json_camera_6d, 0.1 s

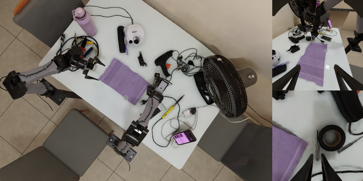R 122 -17 1292, 2 -24 97, 99 11 1, 22. L -215 -110 1137, 85 39 35, -39 92 -8, 91. Camera 1320, 0 -7 -100
{"right": {"position": [0.122, -0.017, 1.292], "rotation": [0.106, -0.966, -0.236, 0.994, 0.107, 0.009], "gripper": 0.022}, "left": {"position": [-0.215, -0.110, 1.137], "rotation": [0.351, 0.062, -0.934, -0.386, 0.919, -0.084], "gripper": 0.091}}

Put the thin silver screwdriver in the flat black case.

{"right": {"position": [0.122, -0.014, 1.311], "rotation": [0.105, -0.964, -0.243, 0.994, 0.107, 0.006], "gripper": 0.021}, "left": {"position": [-0.215, -0.109, 1.137], "rotation": [0.352, 0.063, -0.934, -0.385, 0.919, -0.083], "gripper": 0.092}}
